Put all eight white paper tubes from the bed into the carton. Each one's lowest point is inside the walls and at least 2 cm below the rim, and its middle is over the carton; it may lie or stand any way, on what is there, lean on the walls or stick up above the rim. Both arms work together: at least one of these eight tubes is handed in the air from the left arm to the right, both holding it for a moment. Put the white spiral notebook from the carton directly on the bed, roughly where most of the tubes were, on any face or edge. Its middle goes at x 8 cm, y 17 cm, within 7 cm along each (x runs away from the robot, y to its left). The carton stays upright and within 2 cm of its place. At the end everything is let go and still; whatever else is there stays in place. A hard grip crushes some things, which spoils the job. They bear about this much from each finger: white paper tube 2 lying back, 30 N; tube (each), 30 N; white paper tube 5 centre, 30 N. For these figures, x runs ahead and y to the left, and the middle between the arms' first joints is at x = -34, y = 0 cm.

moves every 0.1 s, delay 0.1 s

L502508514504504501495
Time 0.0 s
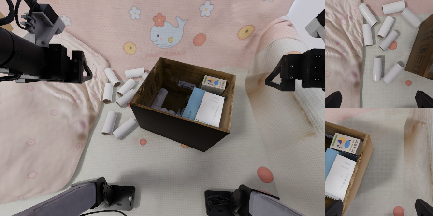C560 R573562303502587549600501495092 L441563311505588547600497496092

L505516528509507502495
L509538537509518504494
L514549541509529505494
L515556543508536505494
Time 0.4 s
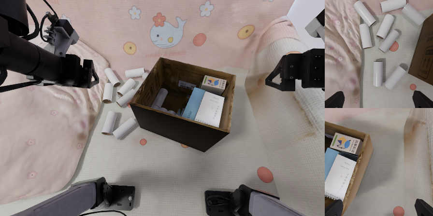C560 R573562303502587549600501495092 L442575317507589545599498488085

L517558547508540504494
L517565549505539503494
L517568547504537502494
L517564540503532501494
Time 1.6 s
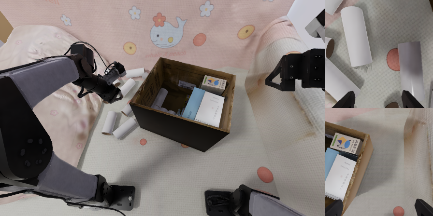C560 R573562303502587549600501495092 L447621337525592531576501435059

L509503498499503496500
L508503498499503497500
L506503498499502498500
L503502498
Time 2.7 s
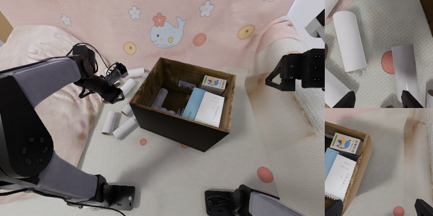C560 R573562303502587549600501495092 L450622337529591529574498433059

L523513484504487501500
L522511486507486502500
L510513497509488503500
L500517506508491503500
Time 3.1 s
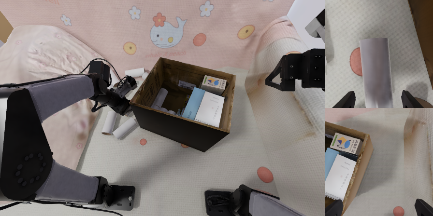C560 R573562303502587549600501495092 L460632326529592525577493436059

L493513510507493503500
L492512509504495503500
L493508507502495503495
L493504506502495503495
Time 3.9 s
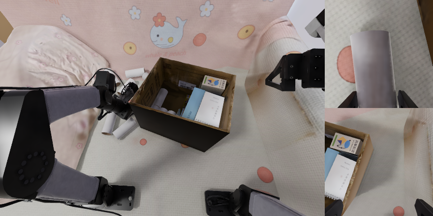C560 R573562303502587549600501495092 L460638326528591529579495439049

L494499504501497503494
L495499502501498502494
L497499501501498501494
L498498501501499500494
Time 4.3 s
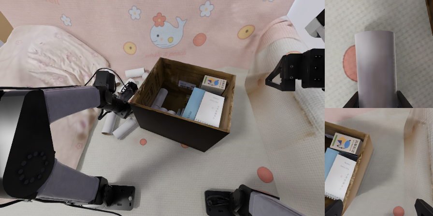C560 R573562303502587549600501495092 L459638327525592531581498441040

L499498500501499500494
L499498500500500500495
L500499500500500500495
L499487490496500500507
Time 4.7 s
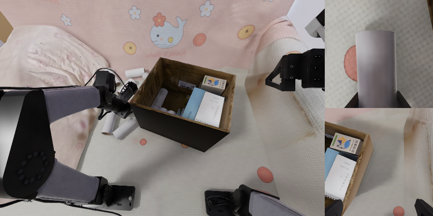C560 R573562303502587549600501495092 L459638327525592531581498442038

L498475479491501500500
L493448479491499500500
L489423486493498500500
L489406496498495501500
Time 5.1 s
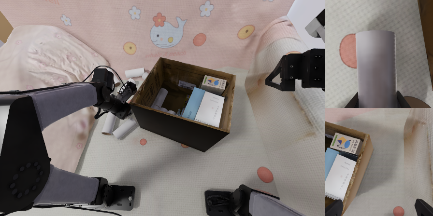C560 R573562303502587549600501495092 L458631323524594525582494443038

L491404493497492502500
L504411488495490502500
L515416486495487503500
L535425487496487503500
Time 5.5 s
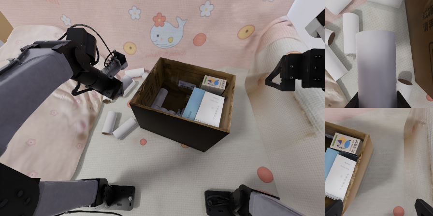C560 R573562303502587549600501495092 L456601329520592533586500449038

L550431489498487503500
L563447493500486501500
L569464500500485501500
L575492504500487500500
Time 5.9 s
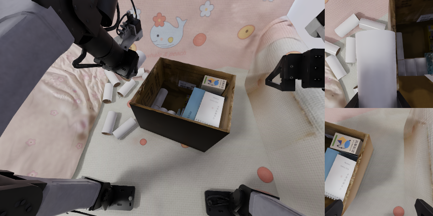C560 R573562303502587549600501495092 L477576329517590540589503454038

L578508509501488500500
L563529506500490500500
L551539508502492500500
L528537506502494501500
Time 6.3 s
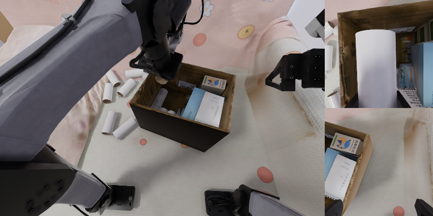C560 R573562303502587549600501495092 L503581327515591538590503457038

L514534504500496502500
L507519506501497502500
L506508507
L505503507
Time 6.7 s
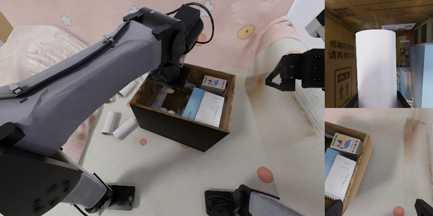C560 R573562303502587549600501495092 L507591327512592537592504461038

L504503505
L503503504
L503504504
L503503503
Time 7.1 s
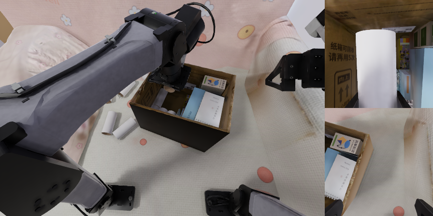C560 R573562303502587549600501495092 L507591327511592538592505462038

L502501502
L501498502
L501497501
L501497501
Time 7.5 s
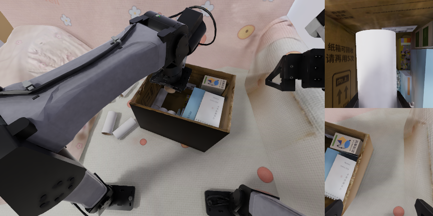C560 R573562303502587549600501495092 L508592328510592538592506461038

L501497501
L501497501
L501497501
L501497501
L501497501
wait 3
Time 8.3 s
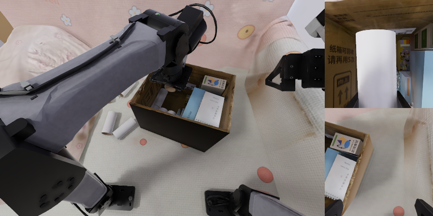C560 R573562303502587549600501495092 L508591328511591539592506462038

hold
L503511506502501498500
L507520513505501496500
L505539515504501497500
L502551514503501498500
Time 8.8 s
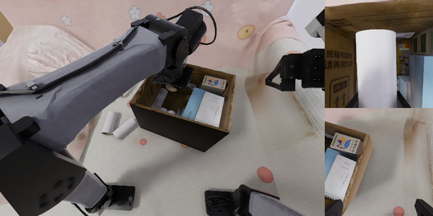C560 R573562303502587549600501495092 L509595330513590541592505462038

L501556514503501498500
L500558514503501498500
L497560513502501499500
L495561512501501499500
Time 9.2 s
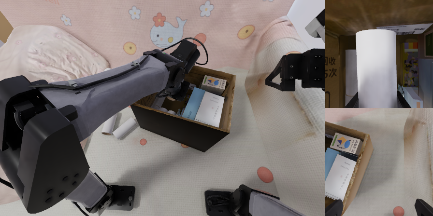C560 R573562303502587549600501495092 L510612331512590541592505461038

L494553509500501500500
L493546506499501500500
L493533503499501500500
L492526500498501500500
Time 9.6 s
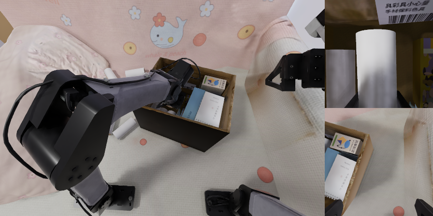C560 R573562303502587549600501495092 L509628333511591540592506462038

L492518499
L492513498
L492511496
L492511495497501501500
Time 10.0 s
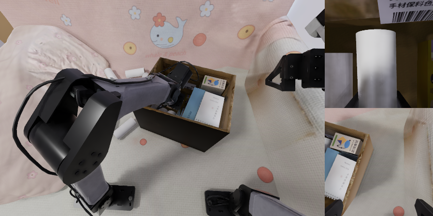C560 R573562303502587549600501495092 L509631334511590541592506462038

L491512495497501501500
L491512495497501501500
L493510495497501501500
L497506497
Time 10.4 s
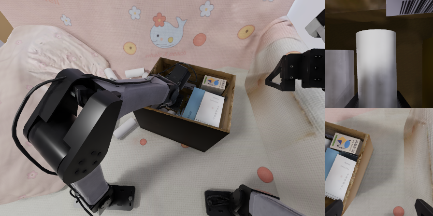C560 R573562303502587549600501495092 L507633334510591540592506462038

L500502498
L501501498
hold
hold
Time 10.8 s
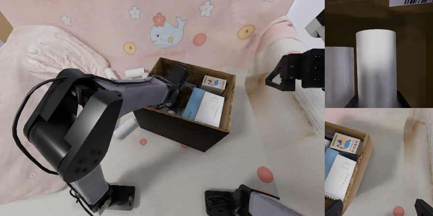C560 R573562303502587549600501495092 L507634333510591539592506461038

hold
L500500500500500500514
L500500500500500500511
L500500500500500500505
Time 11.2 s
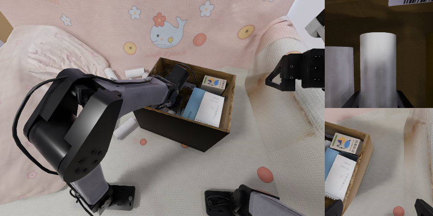C560 R573562303502587549600501495092 L507634333511592539592506461046

hold
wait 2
L495491492497500502500
L491483484494500504500
L490459480493499505500
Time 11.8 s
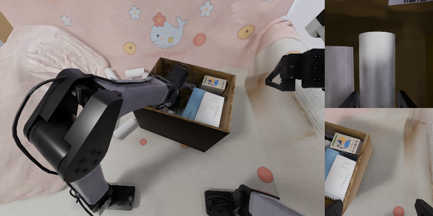C560 R573562303502587549600501495092 L506634332510592538592506461049

L493433480495499504500
L497406482
L499393482
L493394474501501499509
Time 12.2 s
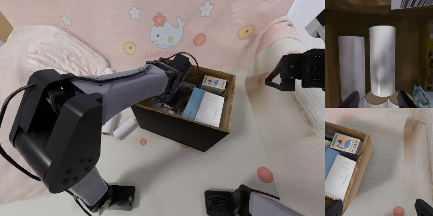C560 R573562303502587549600501495092 L505619330507594534592507461049

L486402465500502500509
L470414457499502500505
L460419456500503499500
L444433459501503498500
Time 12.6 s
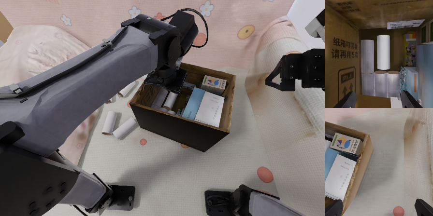C560 R573562303502587549600501495092 L503591325510592537592506460057

L432443465502502496500
L422465472501500496500
L420486474500500496500
L424515476497499497500
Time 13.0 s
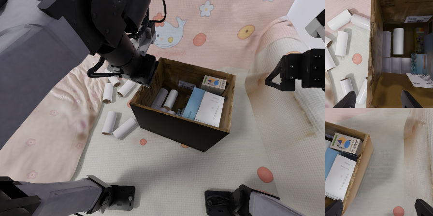C560 R573562303502587549600501495092 L480575320513590541593503464057

L431530480496498497500
L442541485496497496500
L449544491499496496500
L458551492500495495500
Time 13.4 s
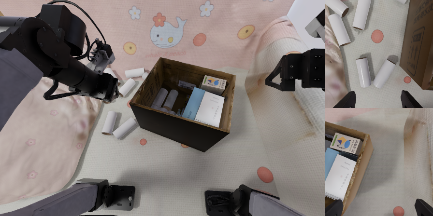C560 R573562303502587549600501495092 L453590313510594532597498476057

L463555492501494496500
L473554490501494496500
L479552490500494496500
L490537493500496496500
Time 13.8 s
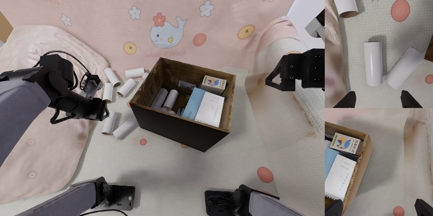C560 R573562303502587549600501495092 L440613306511597523599491488057

L496526495500498497500
L501511500
L502502502
L502497503
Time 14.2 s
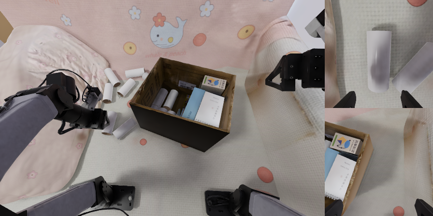C560 R573562303502587549600501495092 L438622303512597521599489492057

L502497501
L503497500
L503498499
L503498499
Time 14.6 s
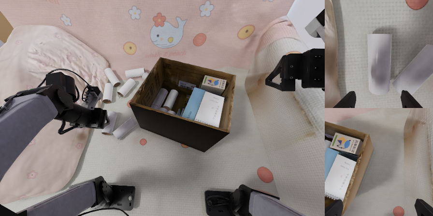C560 R573562303502587549600501495092 L437622304512597522599489491057

L502498499
L501498499
L501498499
L500498498
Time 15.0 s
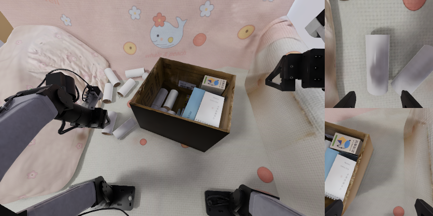C560 R573562303502587549600501495092 L438622304513596523599488491057

L500498498
L500498499
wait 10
L498512513504500501500
L497524526507500502500
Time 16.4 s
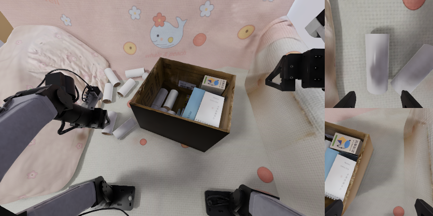C560 R573562303502587549600501495092 L438622304514596523599488491057

L500538521505500501500
L504550511501500500500
L506544501498500499500
L507533499498500499500
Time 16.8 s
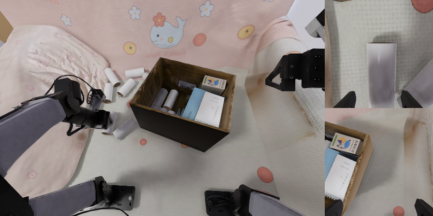C560 R573562303502587549600501495092 L438631307513596524599489490057

L504520502499499499495
L504515502499499499495
L504513501499499499494
L504512500499499499494
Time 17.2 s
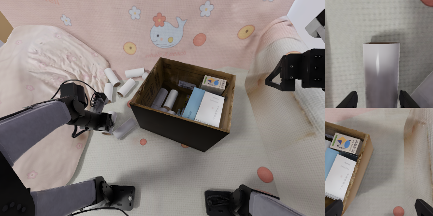C560 R573562303502587549600501495092 L438635307513596524599489490052

L504512498498499499494
L505513498498499499494
L504511498498500499494
L502506499499500500494
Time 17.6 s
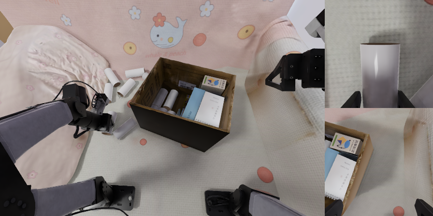C560 R573562303502587549600501495092 L439637307514596524599488491043

L500502501500500500494
L500500501500500500494
L500500500500500500494
L500500499500500500495
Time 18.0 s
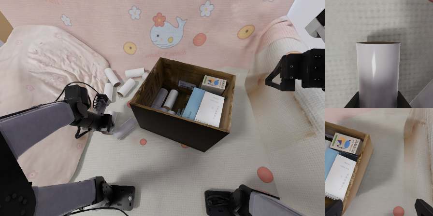C560 R573562303502587549600501495092 L439638307514596524599488491038

L500500499500500500507
L503487489495500499500
L505474479490499497500
L507447484490498497500
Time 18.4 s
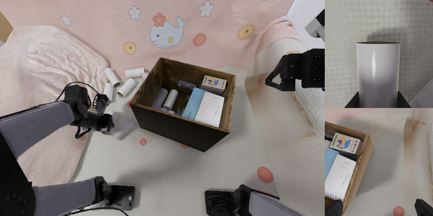C560 R573562303502587549600501495092 L439637306514597522599487491038

L508422493494497499500
L515408503498497500500
L521407502498497500500
L530415498496497500500
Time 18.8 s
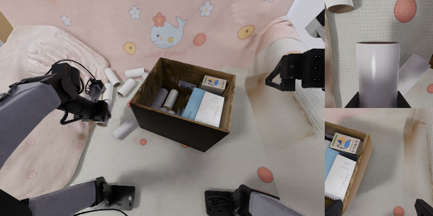C560 R573562303502587549600501495092 L442615310516596522599486492038

L535421497495497500500
L543428500496497500500
L547436504496497500500
L555449510498499500500
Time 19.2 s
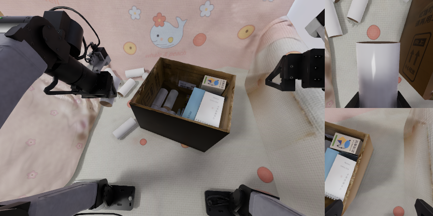C560 R573562303502587549600501495092 L458588316519595526598484488038

L560456515501500499500
L569469520505502498500
L575478526509504496500
L575500529512506494500
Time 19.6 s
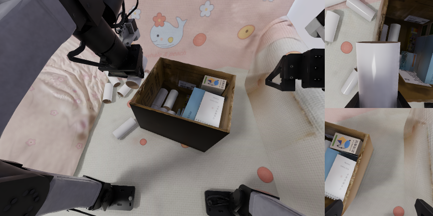C560 R573562303502587549600501495092 L483575322526593526595480478038

L574513536516508492500
L561533538517508492500
L553548538516508492500
L536562535513506493500
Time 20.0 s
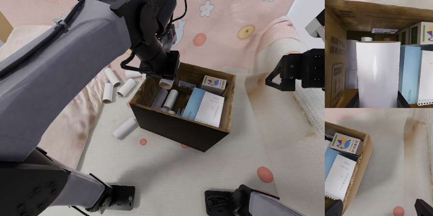C560 R573562303502587549600501495092 L506584326535589529590476465038

L527566533512505494500
L522559526510503495500
L522551520509502495500
L521540515508502496500
